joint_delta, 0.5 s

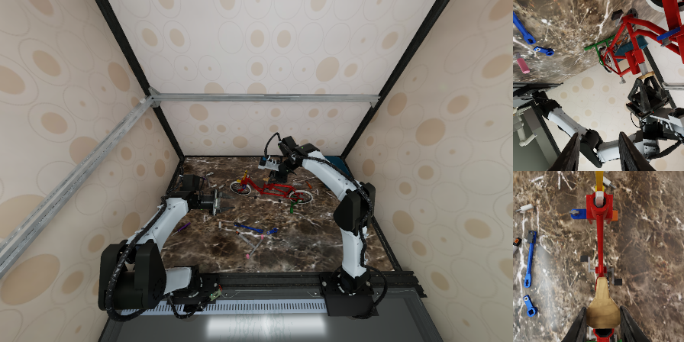R joints 28 122 118 -65 -24 -47, 406 -17 187, 10 52 -85, 98 -19 0, 31. L joints 0 78 50 -38 63 -86, 275 157 192, 19 -89 -41, 89 -2 45, 36. Camera -55 63 793, 65 -1 -76, -1 -100 1

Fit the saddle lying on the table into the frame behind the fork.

R501498493508501502523 L500500500500500500501
